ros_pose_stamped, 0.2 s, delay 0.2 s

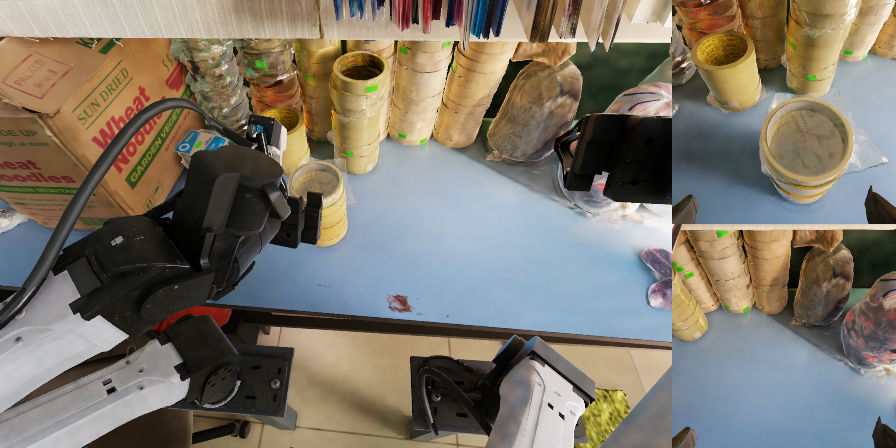R 191 -245 304, 83 0 -56, 0 -100 -1, 92. L 219 109 178, 85 -13 -51, -16 -99 -2, 92. Camera -82 -5 552, 56 8 -83, 8 -100 -4
right_pose: {position: {x: 0.1908, y: -0.2453, z: 0.3040}, orientation: {x: -0.882, y: 0.004, z: -0.472, w: 0.003}}
right_gripper: {position: 0.0918}
left_pose: {position: {x: 0.2192, y: 0.1092, z: 0.1776}, orientation: {x: 0.866, y: -0.072, z: 0.493, w: 0.032}}
left_gripper: {position: 0.0918}

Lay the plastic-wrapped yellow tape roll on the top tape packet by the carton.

left_pose: {position: {x: 0.2133, y: 0.0996, z: 0.1563}, orientation: {x: 0.859, y: -0.042, z: 0.510, w: 0.022}}
